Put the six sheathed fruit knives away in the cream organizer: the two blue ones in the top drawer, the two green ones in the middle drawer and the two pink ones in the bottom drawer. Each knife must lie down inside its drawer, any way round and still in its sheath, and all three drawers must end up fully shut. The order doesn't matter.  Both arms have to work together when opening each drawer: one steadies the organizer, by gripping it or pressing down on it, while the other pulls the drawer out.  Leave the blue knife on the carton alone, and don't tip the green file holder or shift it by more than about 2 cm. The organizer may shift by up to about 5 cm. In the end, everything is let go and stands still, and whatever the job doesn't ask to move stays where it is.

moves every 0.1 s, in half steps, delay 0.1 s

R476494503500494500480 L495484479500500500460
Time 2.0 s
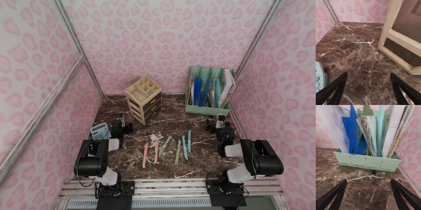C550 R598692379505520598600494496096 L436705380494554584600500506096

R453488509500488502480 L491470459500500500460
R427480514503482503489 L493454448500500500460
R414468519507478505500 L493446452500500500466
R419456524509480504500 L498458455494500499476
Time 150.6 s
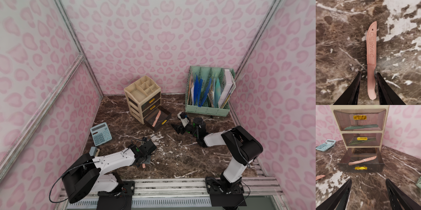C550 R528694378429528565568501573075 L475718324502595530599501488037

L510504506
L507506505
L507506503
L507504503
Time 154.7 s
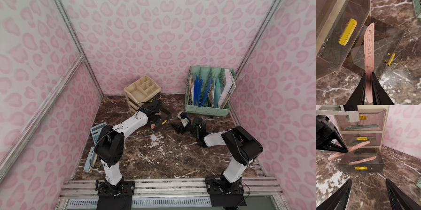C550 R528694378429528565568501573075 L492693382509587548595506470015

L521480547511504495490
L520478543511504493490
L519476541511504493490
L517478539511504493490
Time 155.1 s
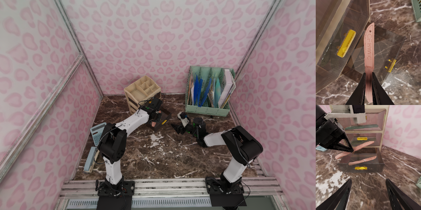C550 R528694378429528565568501573075 L493693386510587549595506469015

L519480539511502493490
L518480537511502495490
L517478531511502493490
L514478526511502493490
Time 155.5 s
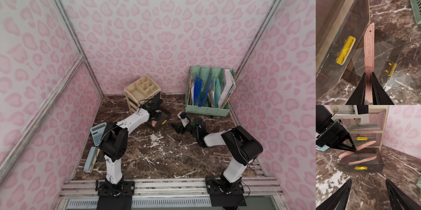C550 R528694378429528565568501573075 L494694389510586549595507468015

L513476524511502493490
L513476522509502494490
L513478520509500494490
L512478518509500494490
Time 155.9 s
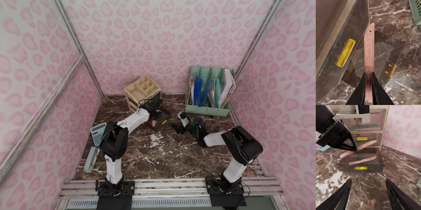C550 R528694378429528565568501573075 L494694389511586550594507468015

L512480518507500496490
L509486512505500497490
L506492507
hold
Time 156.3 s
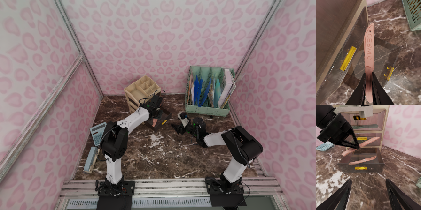C550 R528694378429528565568501573075 L495691392513583553595506468015

L500504498
L500504498
L500504498
L500504498
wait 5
L500526498500500500509
L500552498
L502576498492500500500
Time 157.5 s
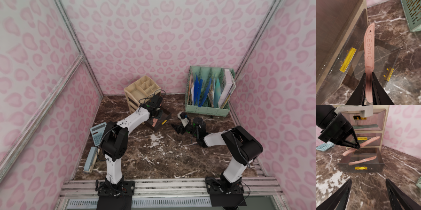C550 R528694378429528565568501573075 L495692392513583554595506468015

L503580497487502499500
L504566499487502497500
L502542498493502497500
L501532496485504495500
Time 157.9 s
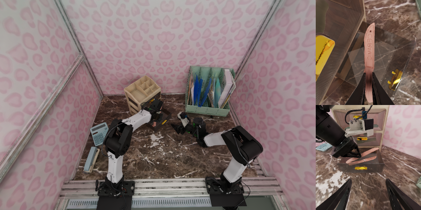C550 R528694378429528565568501573075 L496704392514587548594504467016

L503530493478506495500
L503532493472508496500
L500520492479508497500
L501514485479508499500
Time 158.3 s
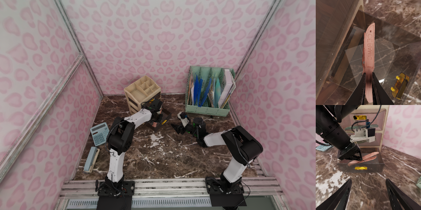C550 R528694378429528565568501573075 L497708392516590541594499465016

L500512484479510499500
L501514487477510497500
L499518486477510497500
L501518485477510497500
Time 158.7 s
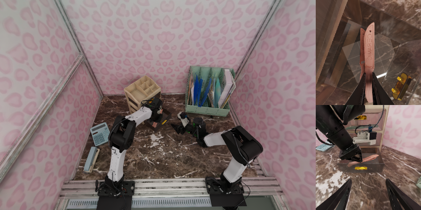C550 R528694378429528565568501573075 L497711392518593532593494463016

L503512485483508498500
L503504485487506499500
L501500487494504499500
L500498490494504499500
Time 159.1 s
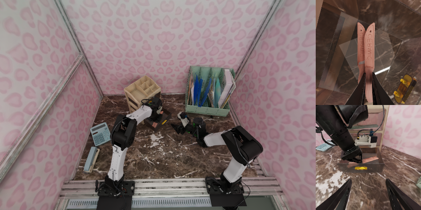C550 R528694378429528565568501573075 L497713391520595525592491461016

L498498492
L498498492
L497500495
L497502495
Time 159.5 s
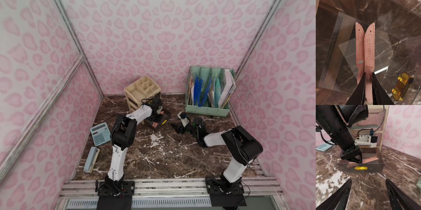C550 R528694378429528565568501573075 L498712390521595524591490460016

L495502497
hold
hold
hold
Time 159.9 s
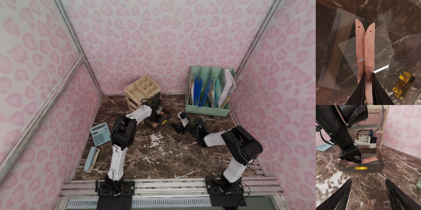C550 R528694378429528565568501573075 L497713390521595522591490460016

hold
hold
L502500502502500500514
L502500502502498500507
hold
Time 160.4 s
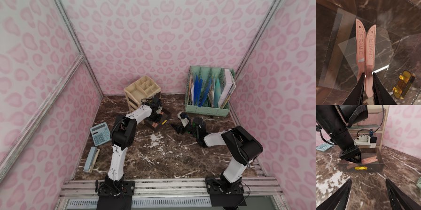C550 R528694378429528565568501573075 L497713390521595522591490460026

hold
hold
hold
hold
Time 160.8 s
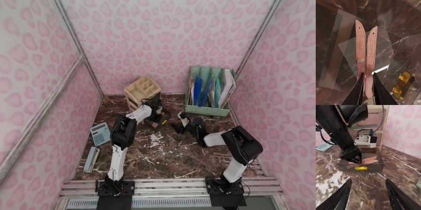C550 R528694378429528565568501573075 L497712390521595523591490460023

L503476493
L506452488
L509424486
L513396485
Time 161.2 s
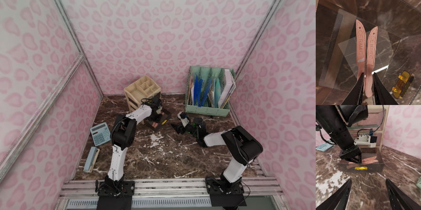C550 R528694378429528565568501573075 L497711390521595522591489461023

L513398485
L505392476
L500390471
L497398470500498502500
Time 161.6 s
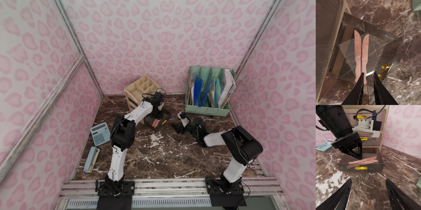C550 R528694378429528565568501573075 L500698390522595523591489460023

L487394462507492503500
L477394454511488504500
L471392451513484503500
L464394451515482503500
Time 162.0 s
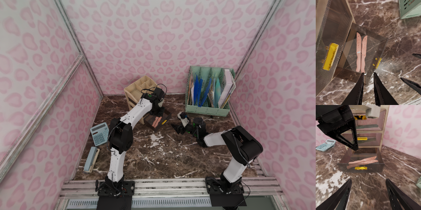C550 R528694378429528565568501573075 L500684386521593529593491463023

L462404451513480503500
L460414451512480506500
L459414452513478505500
L459412452513478505500
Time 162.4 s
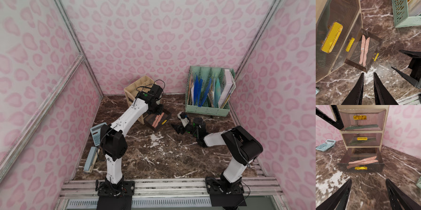C550 R528694378429528565568501573075 L497671381519591537595493470023

L457408454515478505500
L450406468519474504500
L445402484524472505500
L445406494523472503500
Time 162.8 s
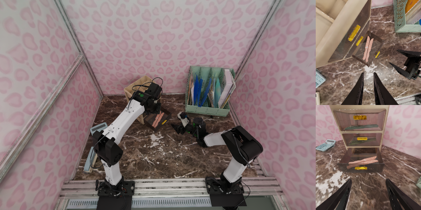C550 R528694378429528565568501573075 L491659377512588547598496481023

L441412513525472503500
L434420527526470505500
L434430533526472505500
L431440548526470505500
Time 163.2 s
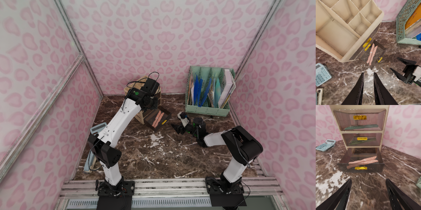C550 R528694378429528565568501573075 L485648380506581558600498493023

L433452558524472505500
L440454569525472503500
L442462581525472503500
L445470584525474503500
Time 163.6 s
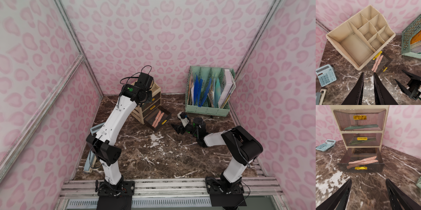C550 R528694378429528565568501573075 L477643388498576565600499504023

L454492580519480502500
L463510572515484503500
R487514497 L476530565509490502500
R475530491 L483544563506494501500
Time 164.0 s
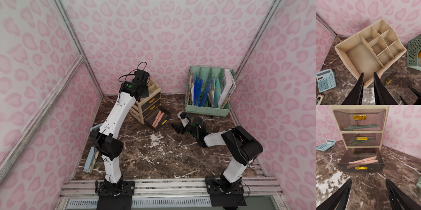C550 R528694378429528565568501573075 L471644399491572569599499514023

R461552488 L486552556496498499500
R449562483 L489556552485500499500
R462540486 L494534536487502499500
R466524502505506503500 L498524517487502499500
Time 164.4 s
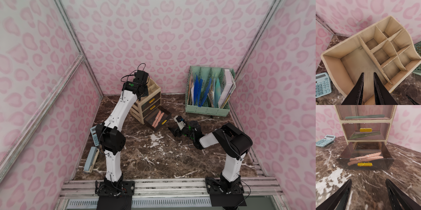C550 R521705375429532563567502575075 L469654410489575565598499517023

R464512514507508505500 L496522499483504498500
R457514526505506505500 L495522497487504499500
R453512535503504505500 L493530497487502499500
R456502543503504505500 L494536491490502500500
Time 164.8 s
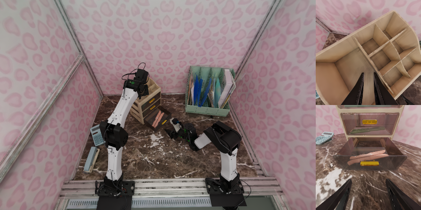C550 R517709377430531564568500573075 L469656410491578562599498517023

R458500540503502505500 L496536493492502502500
R458506532 L495536495
R461514527 L496516499
R453520535 L495522497
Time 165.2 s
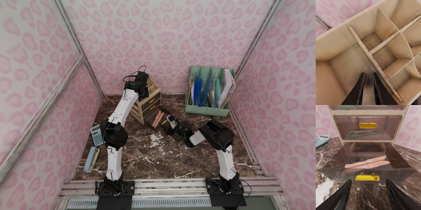C550 R510709385430527566568500573075 L469661410491579560599499516023

R443522546 L495530497
R432520554 L495530497
R432520552493502497500 L495530495492500502500
R452520533493502497500 L494530491490500502500
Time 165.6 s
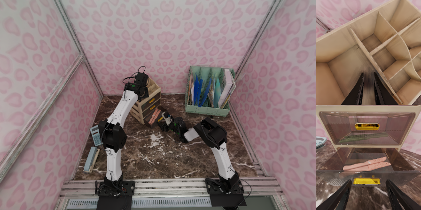C550 R502709393429525566568499573075 L469661411492577563599497516023

R459520528493502495500 L493530489490500502500
R463522525493500495500 L493530489490502502500
R459520528493500497500 L493530489490502502500
R466520520493500497500 L493530487488502503500
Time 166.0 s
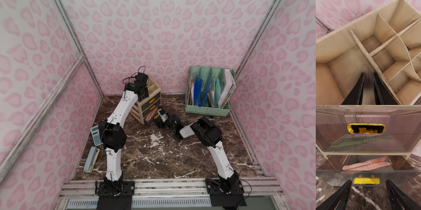C550 R496710399430525567569499573075 L469661411492577564599497517023

R471518515493500497500 L493530487489500505500
R474518512493500497500 L493530487489500505500
R475516510493500497500 L493530487489500505500
R479516507493500497500 L493530489488502503500
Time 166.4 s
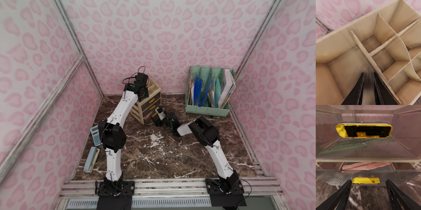C550 R492710402430526566569499573075 L469661411492576564599497516023

R480514504493500497500 L493530489486502503500
R480512504 L493530487486500503500
R480510504 L493530487489500505500
R482508502 L493530487489500505500
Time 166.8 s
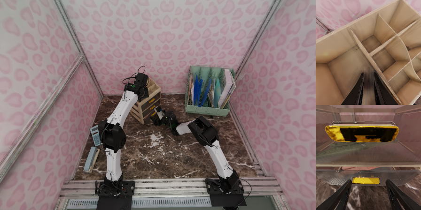C550 R490710404430527566569500573075 L469661411492576564599497516023

R484506502 L493530487489500505500
R485506499 L493530489487500505500
R487508499 L493530489486500503500
R487506499 L495530489486500503500
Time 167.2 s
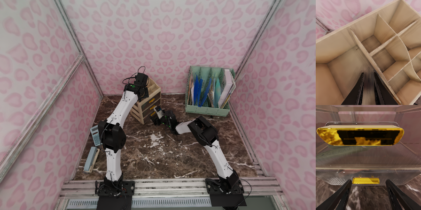C550 R490710405430528566569500573075 L469661411492576564599497516023

R487506499 L495530487486500503500
R489506496 L493530487487500505500
R491506496 L495528489489500505500
R491506496 L495528489488500503500
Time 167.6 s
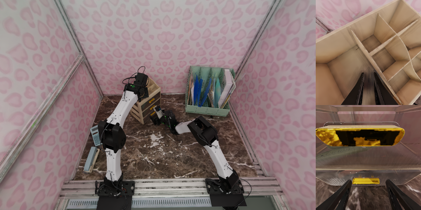C550 R489710405430528566569500572075 L469661411492576564599497517023

R491506496 L496526491488502503500
R493506495 L498526490488502503500
R497506495 L498526490488502503500
R500502498 L500526490488502503500
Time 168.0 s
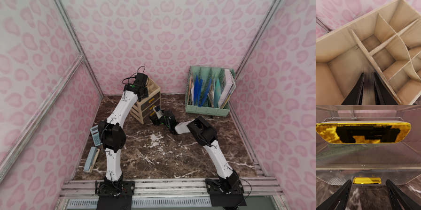C550 R488711405431528566569501572075 L468661411491576564599497517023

L500526490488502503500
R505498503 L500526490490502502500
R505498503 L500526490490502502500
R505496503 L500526490490502502500
R505496503 L500526490490502502500
R504498501 L500526490490502502500
R502498502 L500526490490502502500
L500526490490502502500
R515492486 L498498490493502504500
R528486471 L494470491497502503500
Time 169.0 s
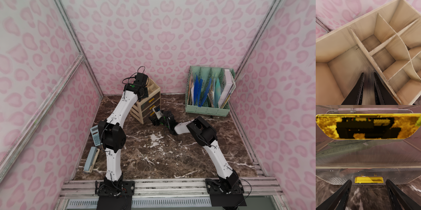C550 R488711404430529566569501573075 L468661411491576564599498517023

R545470453502502500500 L494442483501502504500
R552432449507502505500 L494418473509502504500
R537406471512504510500 L497416478515502503500
R529394483517504511500 L505394474525502501500
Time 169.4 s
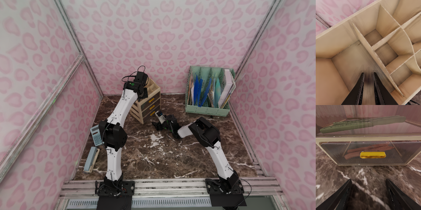C550 R494715395431536563568502573075 L467661408490581558599501516023

R528406486514504509500 L506370464531500501500
R538424477507502505500 L505348450537500500500
R529440485507502505500 L504356462536500498500
R526442490507502505500 L499358457538498498500
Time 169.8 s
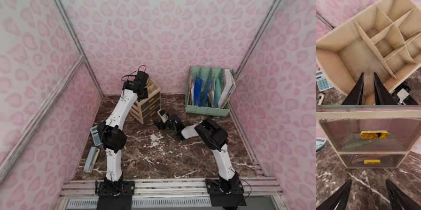C550 R498705392430531565568501573075 L469655403489580559599503514023

R528450486505502503500 L495372450534496498500
R527454484 L495382450533496499500
R520458489 L488392435530496497500
R514464497504504501500 L475404426530496495500
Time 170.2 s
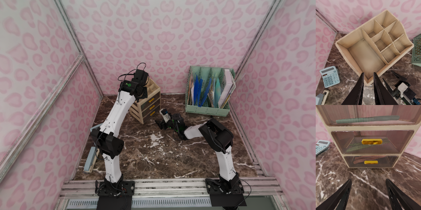C550 R500700390430530565568501573075 L469645395489576564599503513023

R512478497 L466416422528496496500
R512484497 L466416423529496493500
R512482497 L472416437531496493500
R512480497 L478422448529496493500
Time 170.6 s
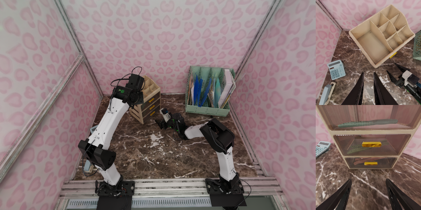C550 R501699390430530565568501573075 L463642382488576563599505514023

R510480500 L483428459527496494500
R506484501 L487434470527496494500
R505494503 L488440472525498494500
R504504501 L488440474525498492500
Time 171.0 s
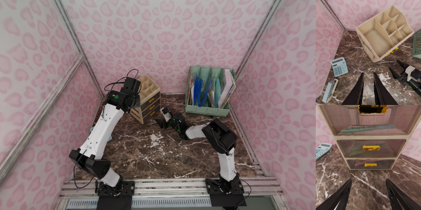C550 R501696389430528566569501573075 L460640374488575565599504514023

R502504502 L491438477525498492500
R502504502 L492438481525498492500
L492440481523498493500
L492444481523498495500
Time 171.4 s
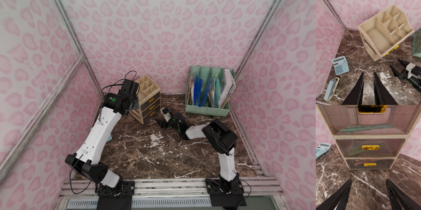C550 R502696389431529566569501572075 L459639372488575565599504514023

L491444479523498495500
L492444483523498495500
L496442491525498492500
L497442497525498492500
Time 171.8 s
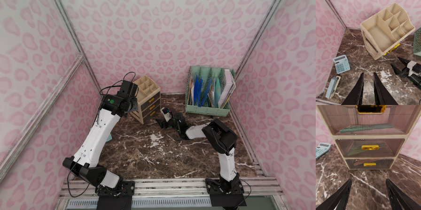C550 R502696389431529566569501572075 L458639369488575565599504514023

L498444498523498493500
L498444498523498493500
L500444498525498492500
L500446500523498495500
L501456504520498496500
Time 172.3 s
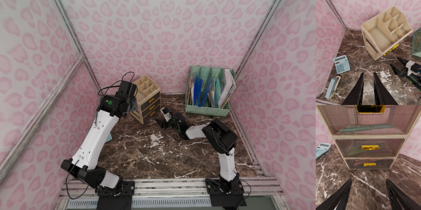C550 R502696390431529566569501572075 L458636368488573568599502514023

L502476508512498497500
L502490510506498499500
L502496508
L501498506
